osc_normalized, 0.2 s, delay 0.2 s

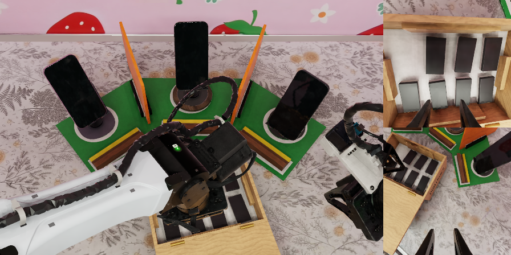R 231 -210 214, 43 37 -83, 64 -77 -1, 27. L 257 0 97, 20 -10 -97, 21 -97 14, 37. Camera 6 7 759, 53 0 -85, 0 -100 0

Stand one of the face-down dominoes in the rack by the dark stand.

[0.000, 0.000, 0.000, 0.000, 0.000, 0.000, 0.44, -0.024, 0.001, -0.023, -0.008, 0.001, 0.036, 0.24]
